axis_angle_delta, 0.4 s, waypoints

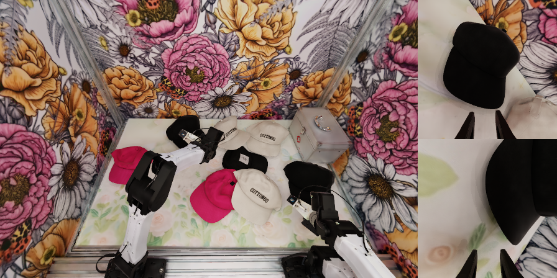R 177 -370 36, 43 -37 -82, 58 -59 56, 27. L 505 115 106, 76 34 -55, 63 -57 53, 26. Camera -61 58 795, 64 -1 -76, -1 -100 0

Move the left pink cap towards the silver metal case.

right rotation: -0.64 0.72 0.27 0.1; gripper: 2.8
left position: -4.9 8.6 2.0; rotation: 0.81 0.28 -0.52 29.6; gripper: 2.7
